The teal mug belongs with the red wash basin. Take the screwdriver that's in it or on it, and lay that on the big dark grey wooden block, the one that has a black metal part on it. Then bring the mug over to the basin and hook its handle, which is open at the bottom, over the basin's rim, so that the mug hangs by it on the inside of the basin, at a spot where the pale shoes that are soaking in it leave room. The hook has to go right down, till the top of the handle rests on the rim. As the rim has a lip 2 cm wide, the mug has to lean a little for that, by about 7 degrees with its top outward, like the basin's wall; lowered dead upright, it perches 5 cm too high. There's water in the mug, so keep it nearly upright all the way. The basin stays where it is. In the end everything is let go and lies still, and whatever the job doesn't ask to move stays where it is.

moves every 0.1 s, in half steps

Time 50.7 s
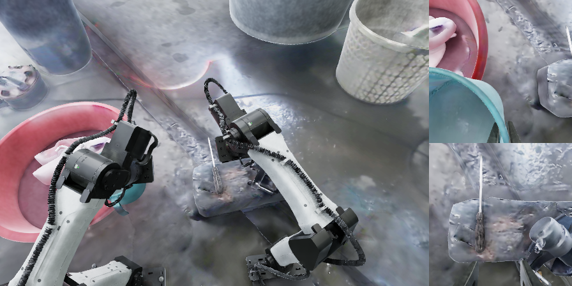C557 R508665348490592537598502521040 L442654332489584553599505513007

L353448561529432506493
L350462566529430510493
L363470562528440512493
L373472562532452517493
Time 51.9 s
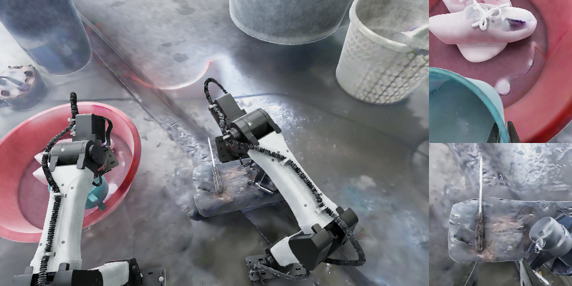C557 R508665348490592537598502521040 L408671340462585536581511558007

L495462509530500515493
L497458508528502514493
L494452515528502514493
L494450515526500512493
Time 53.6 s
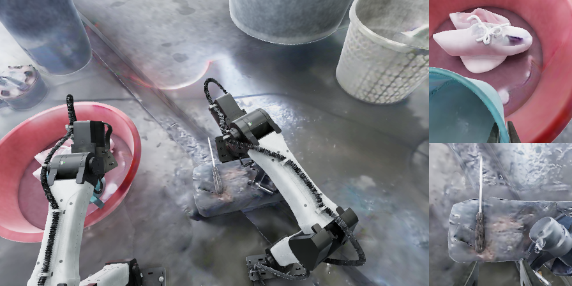C557 R508665348490592537598502521040 L407667341457577547580509559007

L509508491500496500493
L517516480502492500493
L523522479502494498493
L521526481503496496493
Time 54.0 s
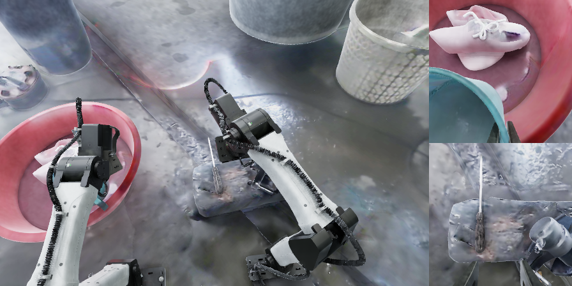C557 R508665348490592537598502521040 L411669339457577547581510558007

L509526493507496497493
L501528506508498499493
L496536514508498499493
L491540519508500499493
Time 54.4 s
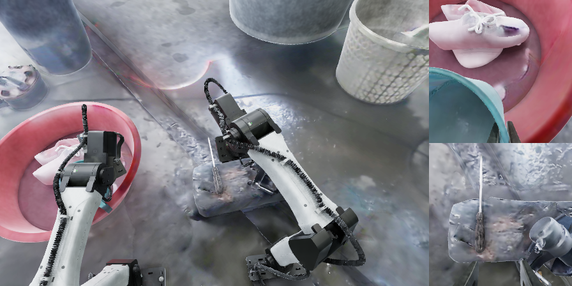C557 R508665348490592537598502521040 L411674340457577548581509558007

L487542518506500499493
L485546518506500499493
L485546516
L488548514
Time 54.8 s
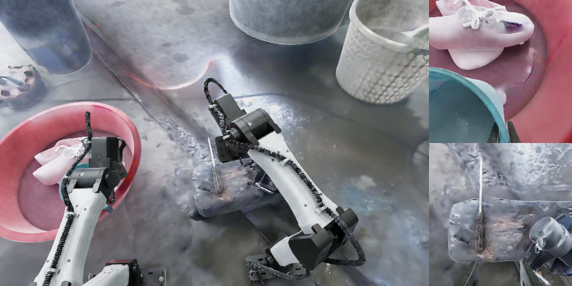C557 R508665348490592537598502521040 L409683341456576548581510558007

L490542511503500496493
L491538509
L493532503499500494493
L496534497497500493493
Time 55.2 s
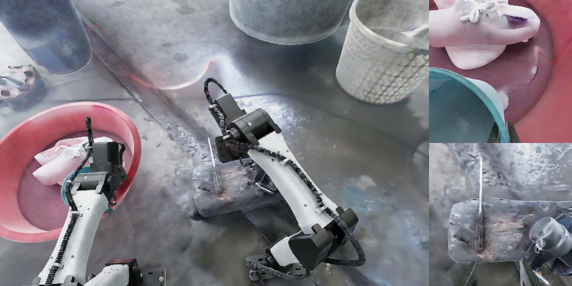C557 R508665348490592537598502521040 L407688342455576548580510559007

L501526496495500493493
L503522496497500493493
L503522496497500493493
L503522496497500493493
L503522496497502493493
L503522496497502493493
L503522496497500495493
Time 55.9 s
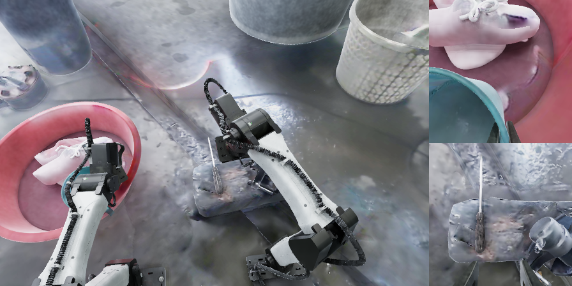C557 R508665348490592537598502521040 L407688342456576548580509559007

L503522496495500495493
L501522496495500495493
L501522496495500495493
L501518494493500495527
L502512490490500497527
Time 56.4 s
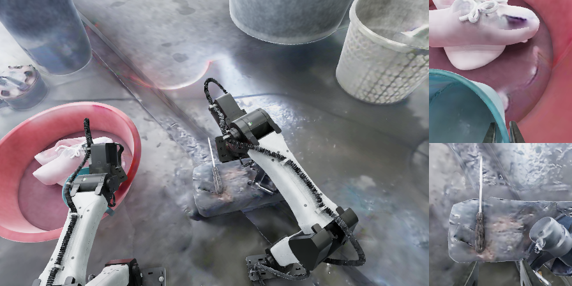C557 R508665348490592537598502521040 L406688342456575549580509559023

L503510492492498497520
L507512493491500495500
L510514489491500493500
L510516487489500492500
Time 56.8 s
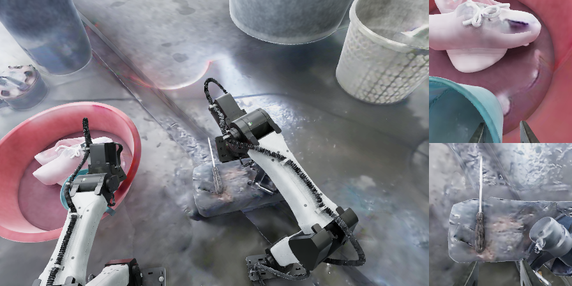C557 R508665348490592537598502521040 L406687342454574549580509559033

L518508464483496491500
L525498443479494493500
L536464425475494492500
L544432412475494492500
L539410429483496493500
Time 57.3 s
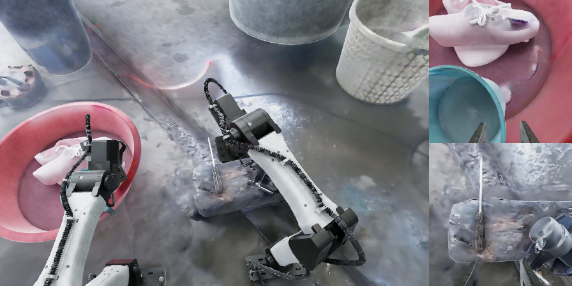C557 R508665348490592537598502521040 L409681338454576547580512559033

L531416444485498494500
L522442463489498492500
L521462479491500493500
L519494481487500492500
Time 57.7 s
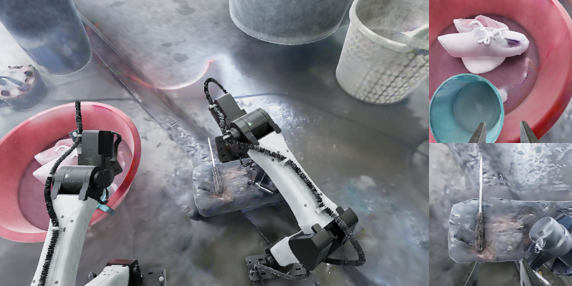C557 R508665348490592537598502521040 L411664337454572552580508560033

L517512480483500491500
L513520478481500491500
L513520478481500491500
L513518478483500491500
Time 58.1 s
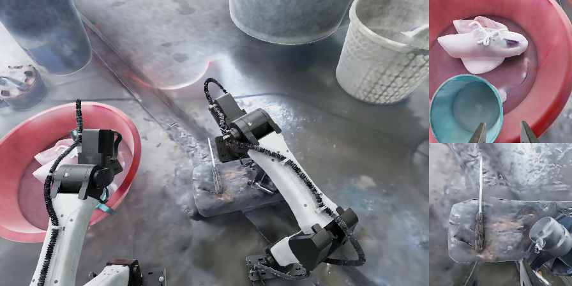C557 R508665348490592537598502521040 L411664337454572552580508559033

L515518478483500491500
L513520480485500492500
L513520480487500494500
L509516481489500494500
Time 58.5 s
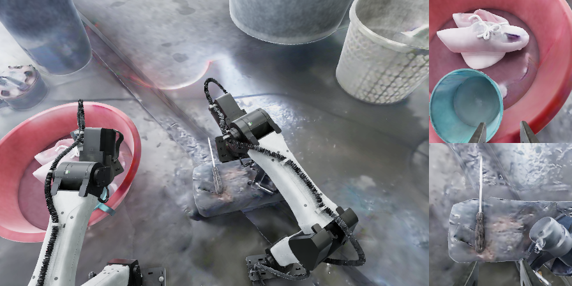C557 R508665348490592537598502521040 L413665336455575549580509560033

L506510487490502497500
L503506492
hold
hold
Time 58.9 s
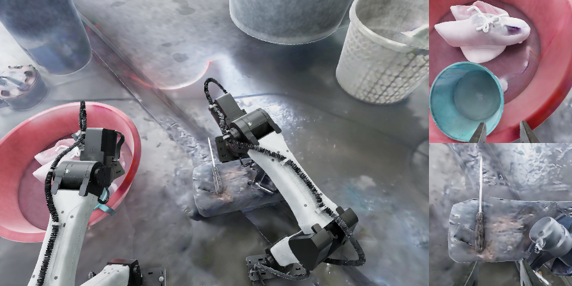C557 R508665348490592537598502521040 L413666334457578546580509559033

hold
hold
hold
hold
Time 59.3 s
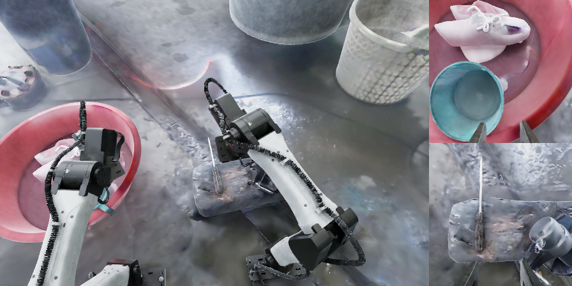C557 R508665348490592537598502521040 L413666334457578546580509559033

hold
hold
hold
hold
